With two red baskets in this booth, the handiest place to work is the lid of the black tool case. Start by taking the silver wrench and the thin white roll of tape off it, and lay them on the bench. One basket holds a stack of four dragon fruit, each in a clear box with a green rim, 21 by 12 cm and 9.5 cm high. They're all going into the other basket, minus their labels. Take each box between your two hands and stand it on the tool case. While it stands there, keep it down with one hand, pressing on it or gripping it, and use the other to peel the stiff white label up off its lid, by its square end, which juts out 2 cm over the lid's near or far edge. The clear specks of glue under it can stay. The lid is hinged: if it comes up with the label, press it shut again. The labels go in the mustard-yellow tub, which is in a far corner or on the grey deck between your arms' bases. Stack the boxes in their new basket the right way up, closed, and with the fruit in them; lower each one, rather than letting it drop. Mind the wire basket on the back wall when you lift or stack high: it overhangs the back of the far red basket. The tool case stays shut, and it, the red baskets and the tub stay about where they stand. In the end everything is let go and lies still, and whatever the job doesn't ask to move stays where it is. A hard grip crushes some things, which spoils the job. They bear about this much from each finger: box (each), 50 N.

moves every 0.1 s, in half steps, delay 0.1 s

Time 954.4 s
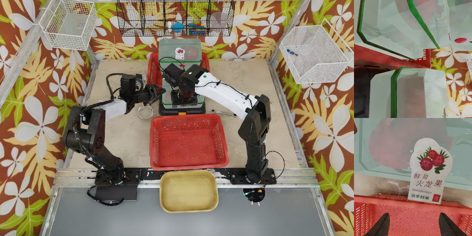C561 R502680368491597525599505516058 L480688391578542546549413497047

R524500526512508490500 L501506496494500498500
R524498526512508490500 L501506496
R526498527512508490500 L501506496
R527498525512508490500 L501506496
R524498522510508491500 L501506496
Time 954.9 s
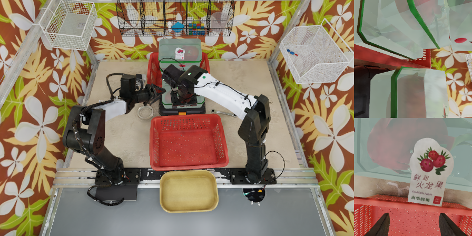C561 R502680368493596527599503515058 L480688391578542546549413497047

R521496518508506495500 L501506496
R514496514506504496500 L501506496
R508496507 L501506496
R505494504 L501506496
R502496501 L501506496
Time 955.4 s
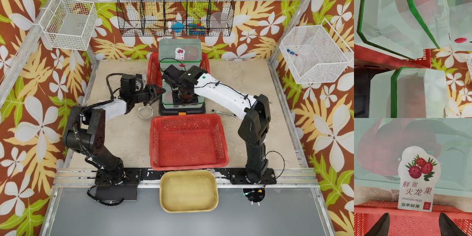C561 R505681370497595530599499513058 L480688391578542546549413497047

R500496500 L501506496
R501496498 L501506496
R499496497 L501506496
R499496497 L501506496
R499496497 L501506496
R499496497 L501506496
R499496497 L501506496
R499496497 L501506496
R499496497 L501506496
R499496508499510502500 L501506496
R497496518499520502500 L501506496
R496500518499518502500 L501506496
R500516513498512499500 L501506496
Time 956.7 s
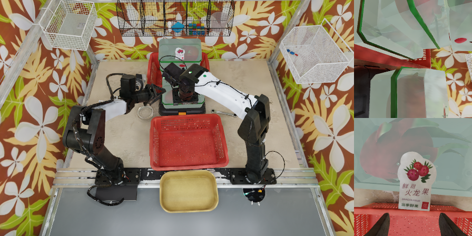C561 R504677373495595532600502507058 L480688391578542546549413497047

R505536504496506494500 L501506496
R504544501496504494500 L501506496
R504552501498502495500 L501506496
R500550504 L501506496
R497534508 L501506496
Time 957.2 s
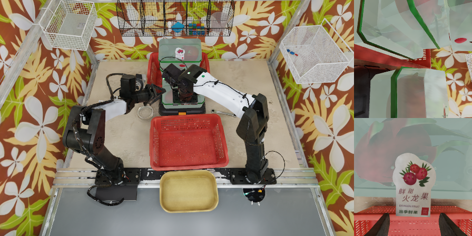C561 R505683372499596529600499505058 L480688391578542546549413497047

R494516511 L501506496
R494506511504502501495 L501506496
R497508508502502501495 L501506496
R498508506503500499490 L501506496
R500508506501500498490 L501506496
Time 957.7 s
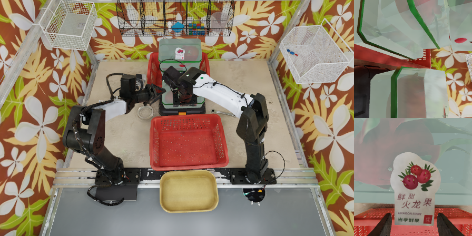C561 R504684372498595530600501505050 L480688391578542546549413497047

R501508503501500498490 L501506496
R504508501499500497490 L501506496
R502508501499500497490 L501506496
R502506501499500497491 L501506496
R502506501499500497495 L501506496
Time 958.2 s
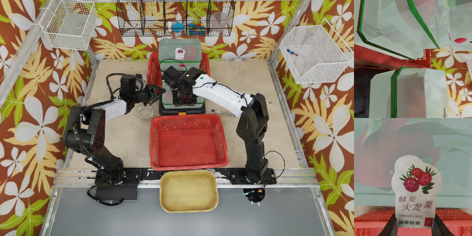C561 R504684373498595531600501505038 L480688391578542546549413497047

R502506501499500497495 L501506496
R502504501499500497495 L501506496
R502502501499500497505 L501506496
R501488503501500498500 L501506496
R499476504502500501500 L501506496
R499462504 L501506496
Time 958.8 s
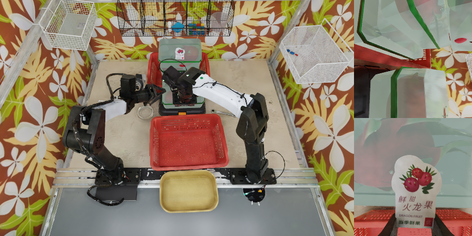C561 R504684373498595530600500505038 L480688391578542546549413497047

R498450506505500504500 L502506494
R502430501503500503500 L502506494
R505412498504500501500 L502506494
R506416496 L505506493
R508426495506500507500 L505506493
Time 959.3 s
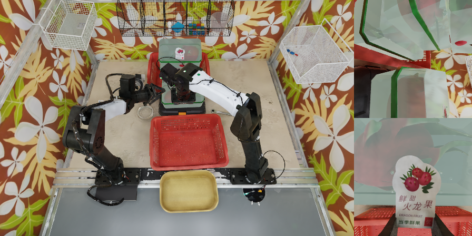C561 R503679374501596528600498505038 L479688391578542547548412499047

R511448493505500504500 L507506492
R511466487 L507506492
R508466490 L507506492
R505468493504500506500 L507506492
R502470494504500506500 L507506492
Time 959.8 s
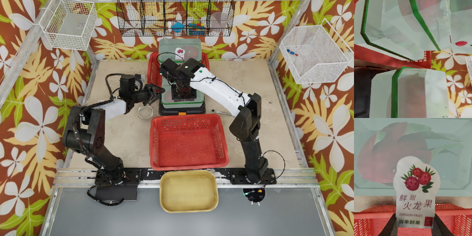C561 R504677374501596529600497504038 L479688391578542547548412499047

R502472494504500506500 L507506492
R501476496504500506500 L507506492
R501486498 L507506492
R498496499 L507506492
R497506501 L507506492
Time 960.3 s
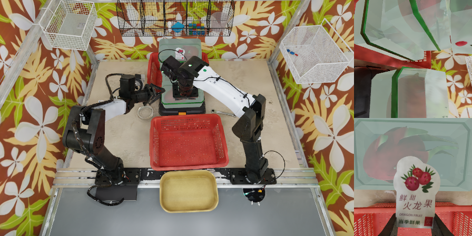C561 R505672373498595531600500504038 L479688391578542547548412499047

R497508501 L507506492
R497508501 L507506492
R497508501 L507506492
R497508501 L507506492
R497508501 L507506492
R497508501 L507506492
R497508501 L507506492
R500508500 L507506492
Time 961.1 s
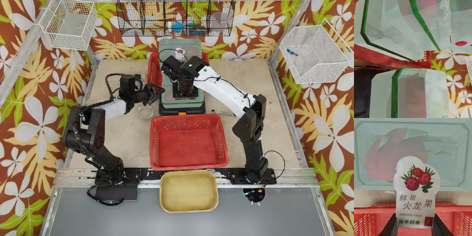C561 R505672373498595531600501504038 L479688391578542547548412499047

R500506500 L507506492
R500506500 L507506492
L507506492
L507506492
R502508473499490497500 L507500488497508501500
R506512445497480497500 L507496481497510501500
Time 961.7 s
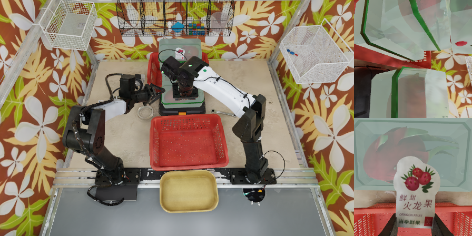C561 R505674373499595530600500504038 L479688391578542547548412499047

R509512418497470497500 L508496479497510501500
R502490407500464504500 L508496477498510499500
R497480411503462510500 L509496476498510499500
R495484415503462510500 L511496476498510499500
R496494413500460506500 L511498476499510497500
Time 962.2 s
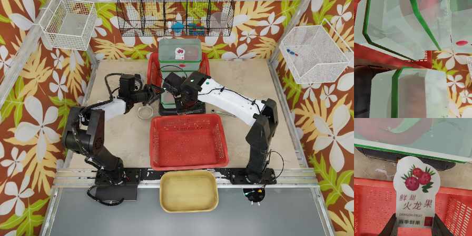C561 R508678356498596527598496522038 L478688391577543547549413500046

R495500415498462506500 L512498479499510497500
R496500413496460505500 L511492481499512497509
R498500412496460505500 L513488481499512497500
R500498415496462505500 L513484481499512497500
R501500411496462505500 L513480481499512497522
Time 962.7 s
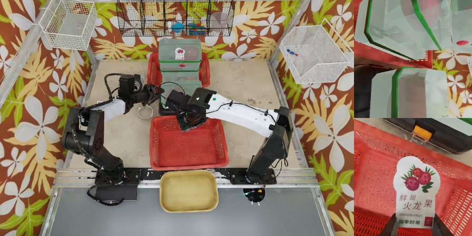C561 R510681339494597524590495543038 L478688390577544547550413501047

R504500410497460503500 L515476482500512496522
R505502412497462503500 L518464485504514495512
R505502412495462502500 L526448488510516491516
R506504410495462502500 L524442488512516492516
R506504415495464502500 L527434491514518490509
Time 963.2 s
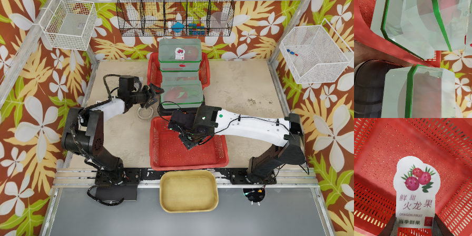C561 R511683322490597521578495563038 L475692389573551545553416510083

R507504411493464502500 L528422493519520488500
R507504411493464502500 L529418496522520487500
R507504413493464502500 L529414498525520486500
R510506410493464502500 L526414499525520486500
R510506410493464502500 L523414502526520486500
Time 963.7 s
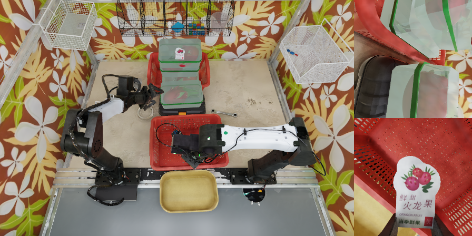C561 R513686304487598516562496579038 L474692388572554544554417514084

R509506412493466502500 L522414504527520484500
R510506410493466502500 L520418503529520485495
R510506414493468502500 L519424505530520483495
R512504421493472502500 L519428505529520485490
R510500438493480502500 L522432504529520485492
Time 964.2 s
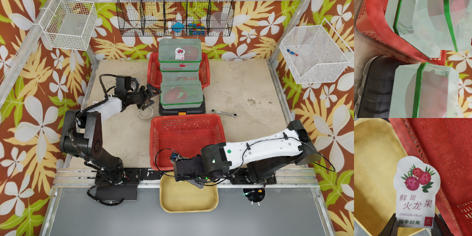C561 R515688287485598511541496591038 L472691387572554543553417514078

R509500448493484502500 L523436506529518485495
R508500454494486500500 L521440508526514486500
R509502459494488500500 L520444510526512486500
R507502464494490500500 L520444510526512488500
R507502470494492498500 L519446511524510488500
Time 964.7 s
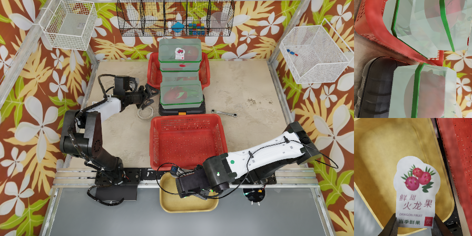C561 R516689280483598508533498594038 L471691388573552544552416512074

R506504472494492498500 L517448513523508489500
R509504471494492498500 L517448513523508489500
R507506470496492499500 L516450514521506489500
R508506473497492497500 L516450514521506489500
R507506481497494497500 L516450514521506489500
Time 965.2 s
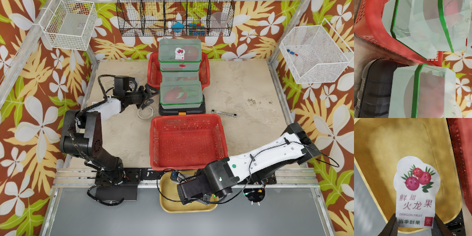C561 R516689276482598506529499596038 L471691388573551546552415511074

R505506487497496497500 L517450513521508491500
R505504491 L529436513525514486500
R505504491 L536426513527518484500
R505504491 L539422515530520483500
R505504491 L538422514530520483500
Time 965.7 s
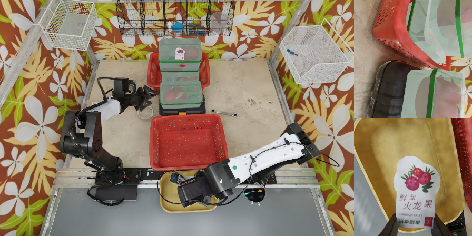C561 R516689275482598506528499596038 L468695388569555547554418517073

R505504491 L533424514528518483500
R505504493 L530434511525516486500
R503504497 L524450505519514488500
L518466498514510492500
L510478497508506495500
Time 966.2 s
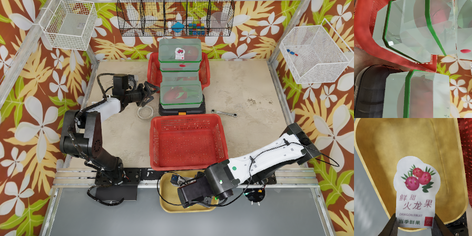C561 R517689274484599504527500596038 L472687390575545548550413505073

L504488500
hold
L498504499
L498506499
L498506499
L498506499
L498506499
L498506499
L498506499
L498506499
L498506499
R499530502 L491498501
R499560504 L483490500
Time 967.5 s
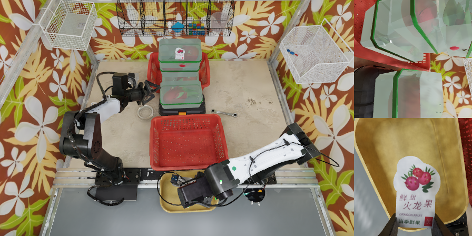C561 R517690274484599505527500596038 L472685390577543548548412502073

R499554504 L483490500
R489556500499502504500 L478476501
R477558498497502509500 L472466500
R481556499497502508500 L474466501
R481562499497502508500 L481470499504502508500
